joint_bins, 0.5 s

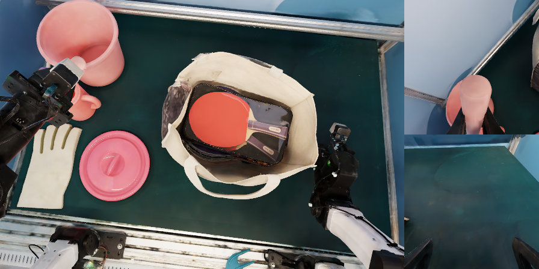R joints -1 88 20 38 8 3, 368 -334 58, 85 -16 -49, -16 -99 3, 97. L joints 2 62 74 -31 18 47, 350 265 378, 91 -27 -32, -42 -67 -62, 19. Camera 150 7 803, 25 2 -97, 11 -99 1

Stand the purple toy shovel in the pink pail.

128 128 128 128 128 128 254 127 128 127 130 127 126 0
